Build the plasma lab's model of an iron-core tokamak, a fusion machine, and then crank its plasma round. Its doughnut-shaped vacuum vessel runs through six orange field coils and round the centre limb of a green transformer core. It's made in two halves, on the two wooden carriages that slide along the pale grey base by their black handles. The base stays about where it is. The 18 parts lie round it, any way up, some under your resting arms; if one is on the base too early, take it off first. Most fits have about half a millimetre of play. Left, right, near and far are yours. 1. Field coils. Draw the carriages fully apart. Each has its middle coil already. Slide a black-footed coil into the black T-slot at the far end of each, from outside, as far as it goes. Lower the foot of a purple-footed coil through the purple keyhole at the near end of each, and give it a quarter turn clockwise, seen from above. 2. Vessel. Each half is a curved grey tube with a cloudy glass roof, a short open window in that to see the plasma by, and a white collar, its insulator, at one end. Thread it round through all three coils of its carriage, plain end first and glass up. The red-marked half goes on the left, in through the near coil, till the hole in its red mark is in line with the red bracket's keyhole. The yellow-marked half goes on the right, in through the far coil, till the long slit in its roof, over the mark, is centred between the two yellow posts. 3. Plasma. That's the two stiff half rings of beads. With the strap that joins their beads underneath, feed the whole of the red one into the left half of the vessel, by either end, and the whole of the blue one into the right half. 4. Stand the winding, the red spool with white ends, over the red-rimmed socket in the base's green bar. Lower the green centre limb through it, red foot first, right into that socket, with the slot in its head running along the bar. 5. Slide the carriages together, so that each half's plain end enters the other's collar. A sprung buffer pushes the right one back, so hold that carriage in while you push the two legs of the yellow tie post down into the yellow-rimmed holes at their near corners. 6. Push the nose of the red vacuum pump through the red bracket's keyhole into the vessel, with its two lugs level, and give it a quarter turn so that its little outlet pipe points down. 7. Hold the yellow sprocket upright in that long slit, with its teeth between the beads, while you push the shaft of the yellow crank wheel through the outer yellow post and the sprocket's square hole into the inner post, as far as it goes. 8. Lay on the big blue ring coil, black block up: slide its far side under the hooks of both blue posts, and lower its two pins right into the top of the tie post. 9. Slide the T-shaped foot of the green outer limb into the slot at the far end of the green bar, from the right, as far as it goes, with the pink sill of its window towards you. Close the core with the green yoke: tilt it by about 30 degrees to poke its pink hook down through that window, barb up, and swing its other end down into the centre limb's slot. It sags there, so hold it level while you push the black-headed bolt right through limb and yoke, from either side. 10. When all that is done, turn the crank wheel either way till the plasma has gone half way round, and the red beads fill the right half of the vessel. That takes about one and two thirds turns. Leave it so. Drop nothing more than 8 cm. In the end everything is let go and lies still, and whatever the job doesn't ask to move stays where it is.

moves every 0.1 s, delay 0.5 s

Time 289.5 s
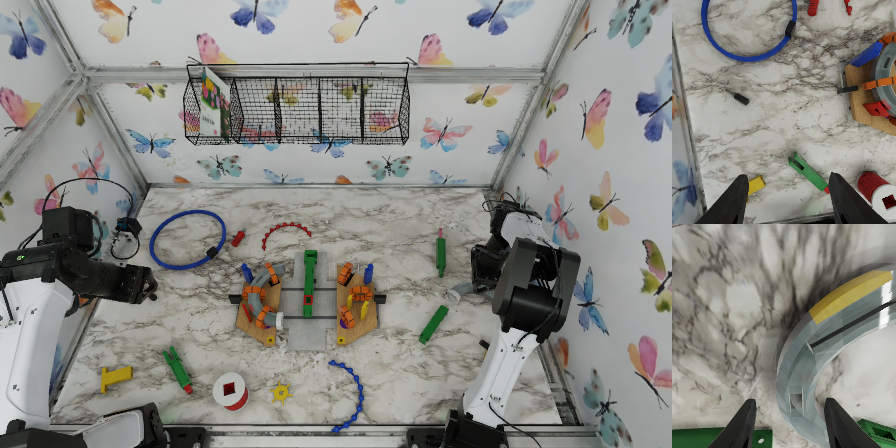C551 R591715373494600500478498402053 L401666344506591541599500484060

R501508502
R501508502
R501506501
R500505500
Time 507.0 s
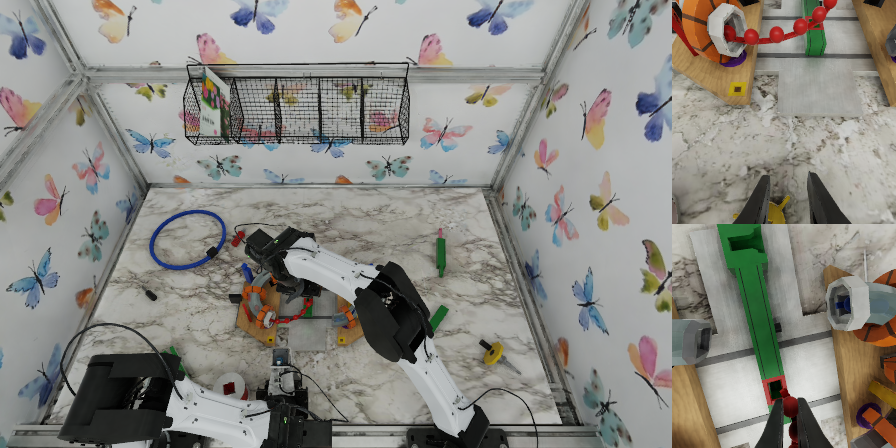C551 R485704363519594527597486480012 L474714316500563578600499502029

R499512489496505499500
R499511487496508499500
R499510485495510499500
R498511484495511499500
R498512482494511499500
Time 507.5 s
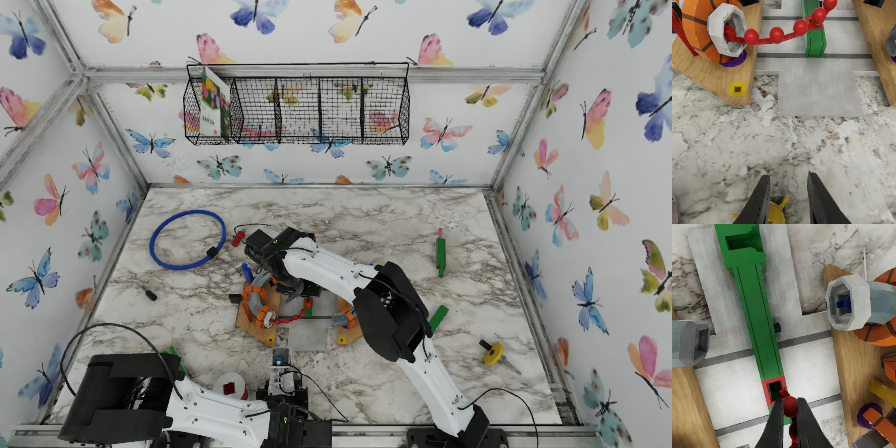C551 R485705363520594527597486479012 L474714316500563578600499502029

R498514481494511499500
R498514479493511499500
R497515477493511499500
R497515476492512499500
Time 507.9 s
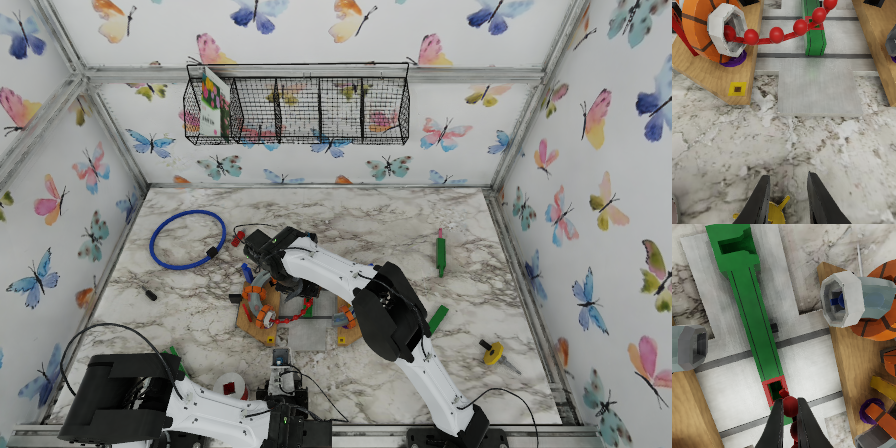C551 R485704363521594527595487471012 L474714316500563578600499502029

R497514474492513499500
R496514472491513499500
R495513471491513500500
R495512469490513500500
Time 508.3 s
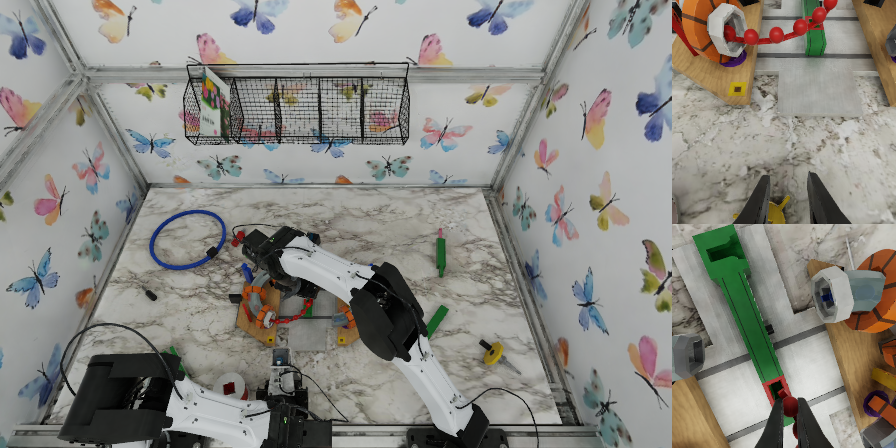C551 R485704363523594526593488464012 L474714316500563578600499502029

R494513467490513500500
R494513466489513500500
R493516464488513500500
R493517463487512500500
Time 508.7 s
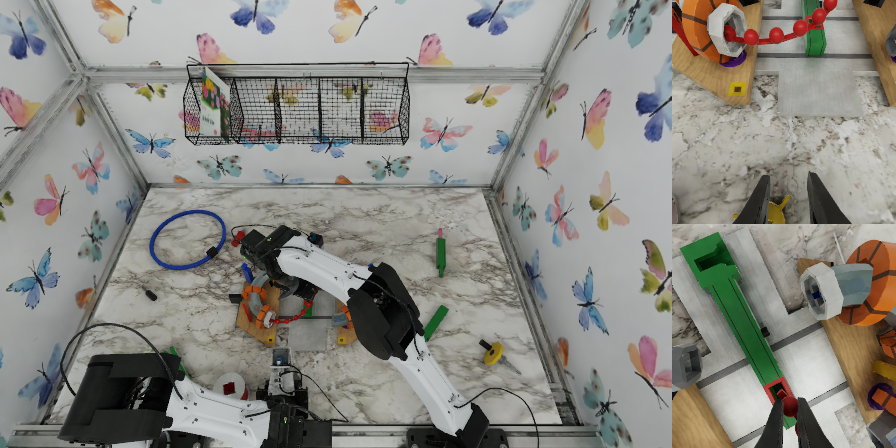C551 R485704363525593526589489455013 L474714316500563578600499502029

R492519461486511500500
R500500500500500500500
R500500500500500500500
R500501499
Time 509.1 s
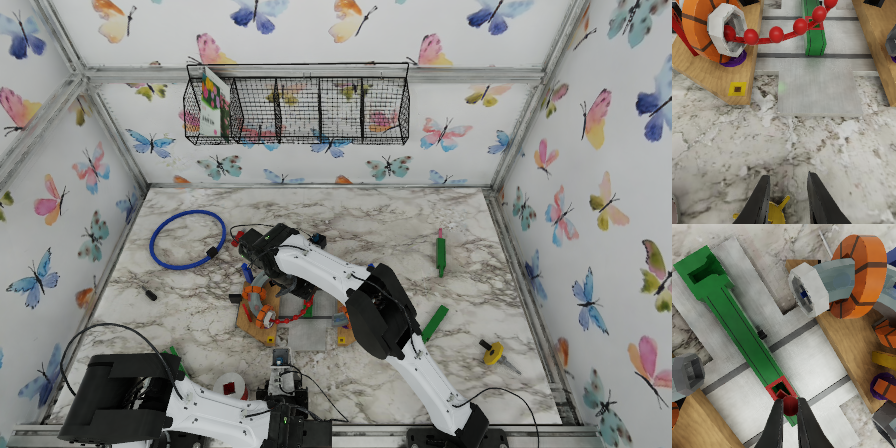C551 R485703363527593525582492444013 L474714316500563578600499502029

R499501498
R499501498
R499503499498499501500
R499505499497498502500
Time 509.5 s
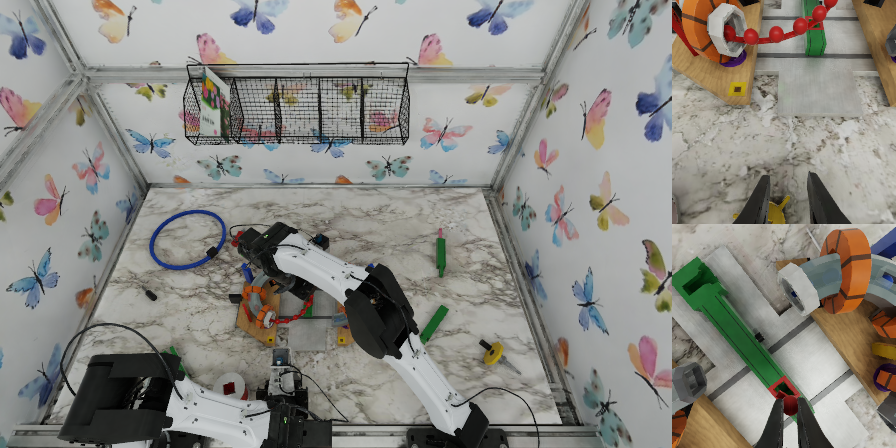C551 R485703363527593525579493438012 L474714316500563578600499502029

R498506500496498503500
R498508501495498504500
R498509501494498505500
R497511502494498506500
R497511502494498506500
R497511502494497506500
R497509502495498505500
R498507501496498504500
R498505501497498503500
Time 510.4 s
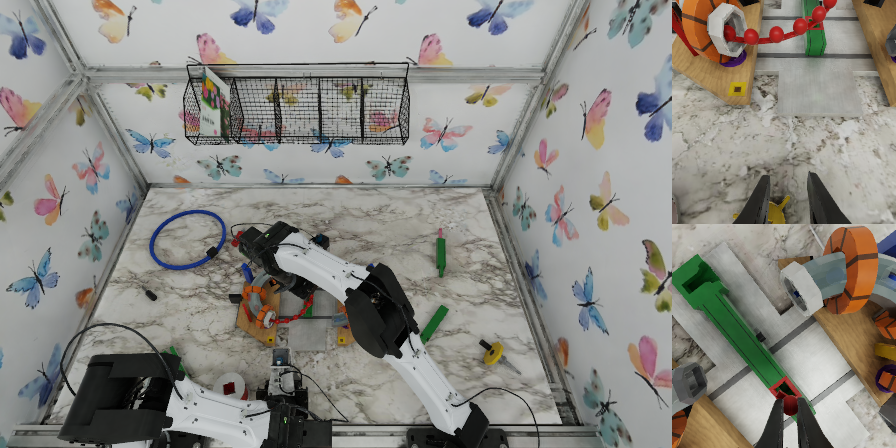C551 R485704364525594523579493439012 L474714316500563578600499502029

R498505501497499503500
R499505500497499503500
R499505500497499503500
R499505500498499502500
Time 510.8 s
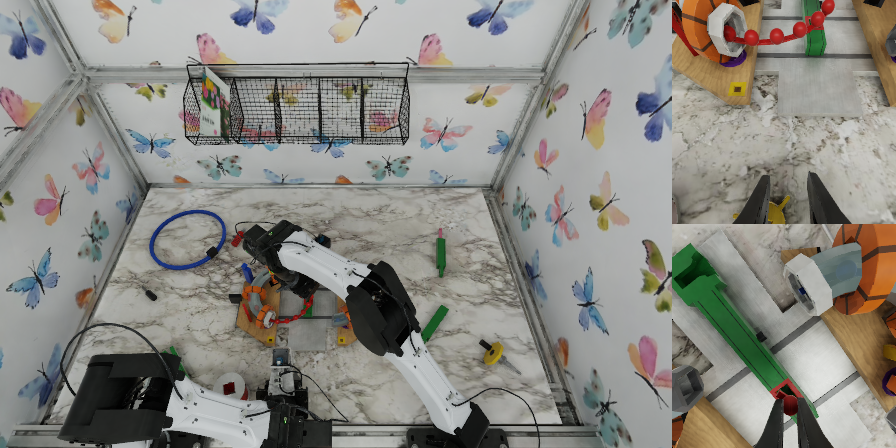C551 R484705364523595520580494440012 L474714316500563578600499502029

R498502500
hold
hold
hold
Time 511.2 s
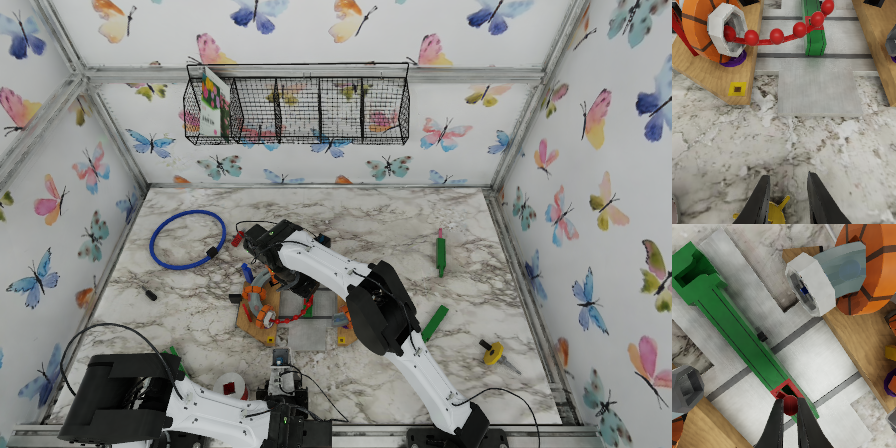C551 R484706364522596519580494440012 L474714316500563578600499502029

R499500499498501499500
R498501498496503498500
R498501496496507498500
R499504493496510499500
R501506490497512499500
R500505490498514500500
R499505491498514500500
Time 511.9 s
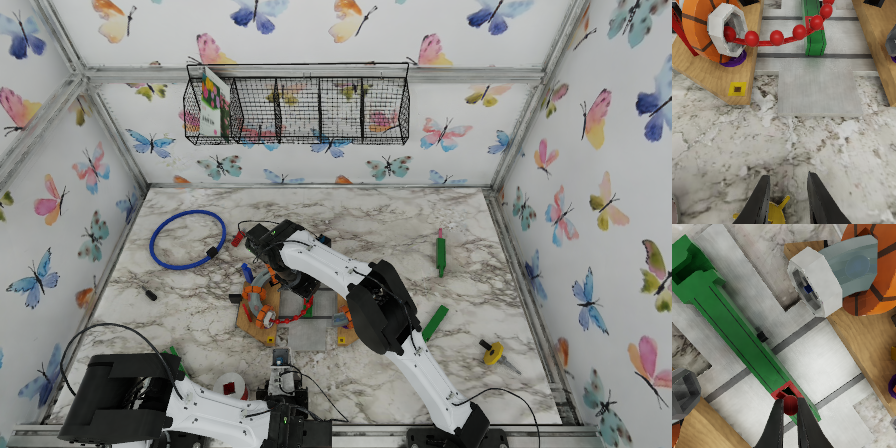C551 R484706364521596518580493441012 L474714316500563578600499502029

R498505491499514500500
R499505490499514499500
R499505490499514499500
R499504492499510498500
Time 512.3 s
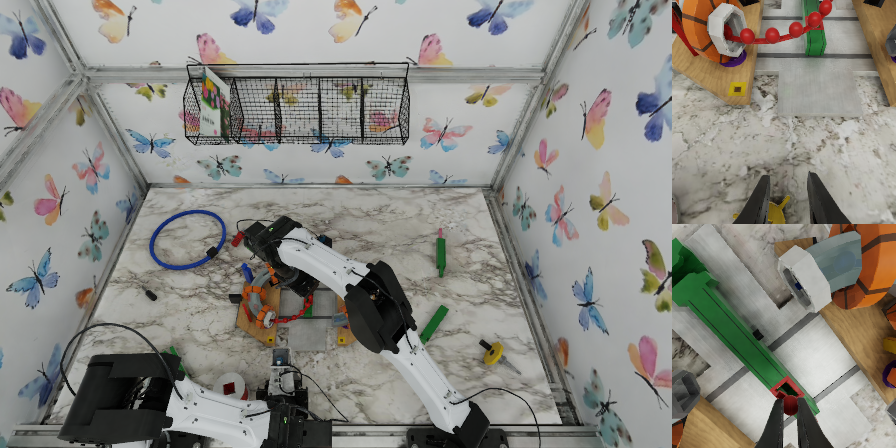C551 R484706363523596514575492434012 L474714316500563578600499502029

R498504495500507498500
R498504497500504498500
R498504498500502498500
R498504498
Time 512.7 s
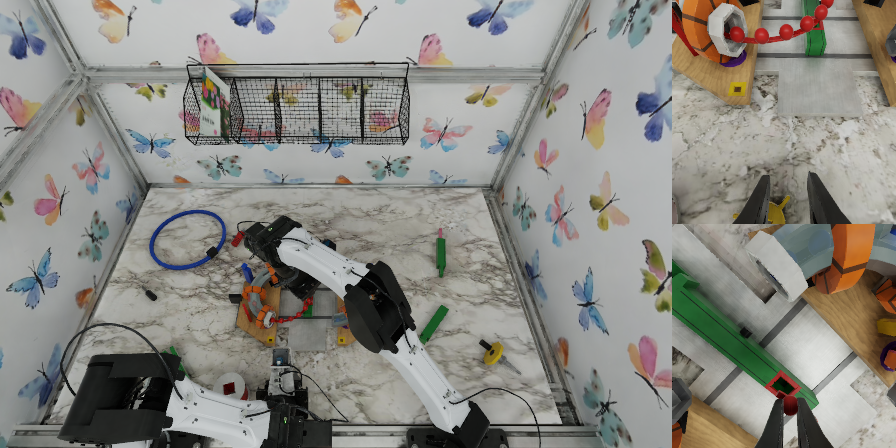C551 R484706361523597510566492426012 L474714316500563578600499502029

R498504499
R498504499
R498503500
R498502500
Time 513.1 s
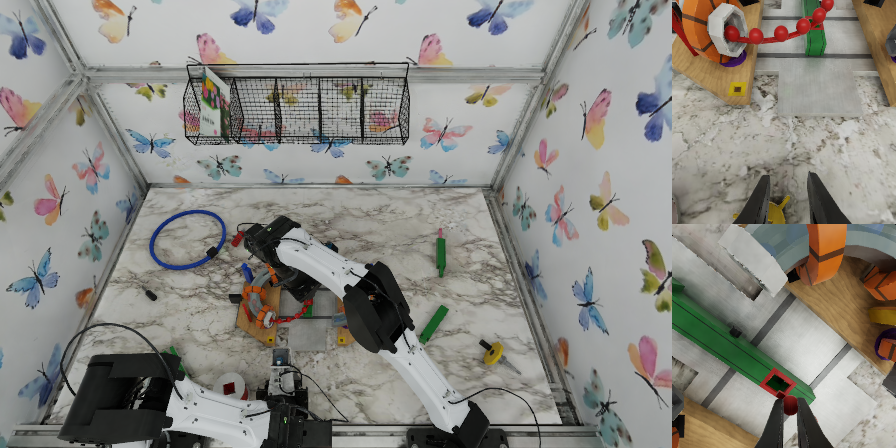C551 R484706360523597508563491423012 L474714316500563578600499502029

R498500501
hold
R498500500501501500500
R499500499500503500500
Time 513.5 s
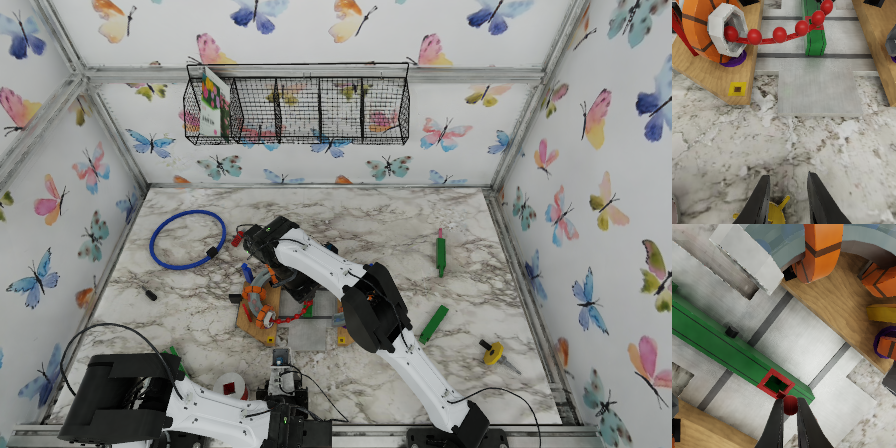C551 R484707360525597507562490422012 L474714316500563578600499502029

R499500497500506500500
R499500495500508500500
R499500494500510500500
R498500493500511500500
R498501492499512500500
R498501492499512501500
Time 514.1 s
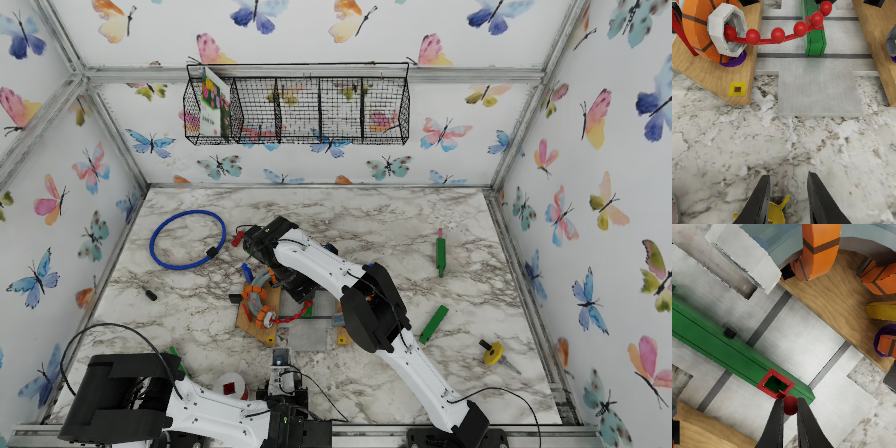C551 R484707360525596507560490421012 L474714316500563578600499502029

R497501492498509501500
R497501493498506501500
R497501492497503501500
R497501492496501501500
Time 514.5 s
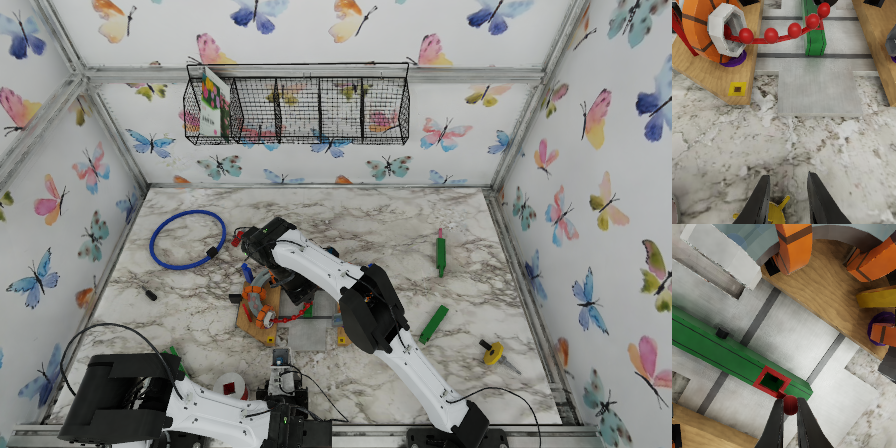C551 R484707358527596505552490415012 L474714316500563578600499502029

R497501493496500501500
R497500493497500501500
R497501494
R498500495
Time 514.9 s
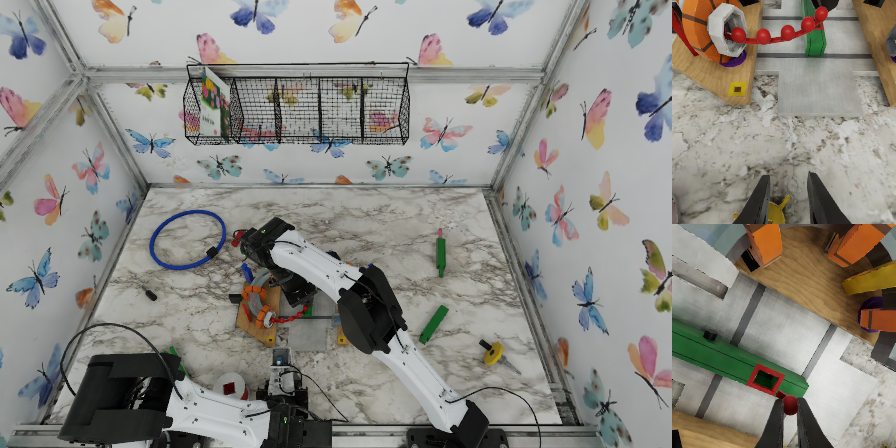C551 R483707357527596502545490411012 L474714316500563578600499502029

R498500496
R498501496
R498501497
R498500498
